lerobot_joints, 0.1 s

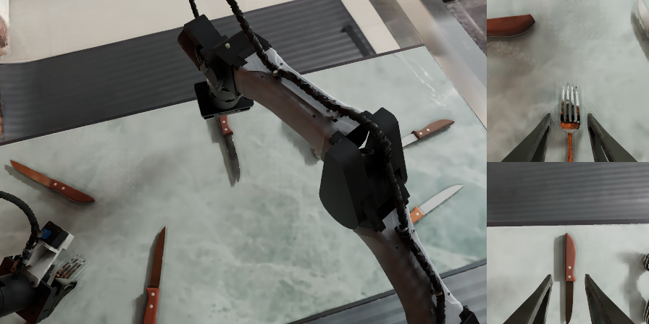R joints 23 146 137 -62 7 23, 532 -108 65, 35 1 -94, -2 -100 -2, 48. L joints 1 89 40 -23 19 45, 293 259 22, 29 -32 -90, -74 -67 0, 52. Camera 91 -22 701, 43 -13 -89, -29 -96 0
{"right_j1.pos": 22.8, "right_j2.pos": 146.0, "right_j3.pos": 137.3, "right_j4.pos": -62.2, "right_j5.pos": 7.0, "right_j6.pos": 23.1, "right_grip.pos": 51, "left_j1.pos": 0.8, "left_j2.pos": 88.8, "left_j3.pos": 40.1, "left_j4.pos": -23.5, "left_j5.pos": 19.0, "left_j6.pos": 45.3, "left_grip.pos": 55}

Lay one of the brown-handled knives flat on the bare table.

{"right_j1.pos": 22.6, "right_j2.pos": 148.8, "right_j3.pos": 137.7, "right_j4.pos": -60.2, "right_j5.pos": 8.1, "right_j6.pos": 23.5, "right_grip.pos": 51, "left_j1.pos": 0.8, "left_j2.pos": 88.8, "left_j3.pos": 40.1, "left_j4.pos": -23.5, "left_j5.pos": 19.0, "left_j6.pos": 45.3, "left_grip.pos": 56}
